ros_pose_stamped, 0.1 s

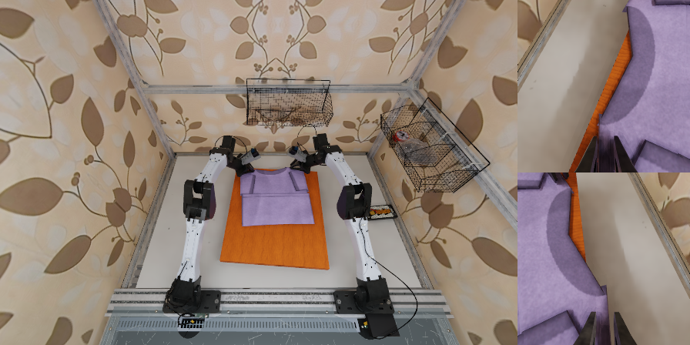R 580 -99 97, 24 72 -65, 97 -24 10, 15. L 561 105 94, 25 -66 -71, -95 -32 -4, 14. Camera -124 60 913, 63 1 -78, 1 -100 -1
right_pose: {position: {x: 0.5799, y: -0.0992, z: 0.0971}, orientation: {x: -0.703, y: -0.577, z: -0.353, w: 0.219}}
right_gripper: {position: 0.0149}
left_pose: {position: {x: 0.5611, y: 0.1051, z: 0.0937}, orientation: {x: 0.745, y: -0.547, z: 0.320, w: 0.207}}
left_gripper: {position: 0.0144}

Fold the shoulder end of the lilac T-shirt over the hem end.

right_pose: {position: {x: 0.5770, y: -0.0981, z: 0.0964}, orientation: {x: -0.703, y: -0.578, z: -0.348, w: 0.224}}
right_gripper: {position: 0.0144}
left_pose: {position: {x: 0.5610, y: 0.1064, z: 0.0945}, orientation: {x: 0.745, y: -0.548, z: 0.321, w: 0.205}}
left_gripper: {position: 0.0139}
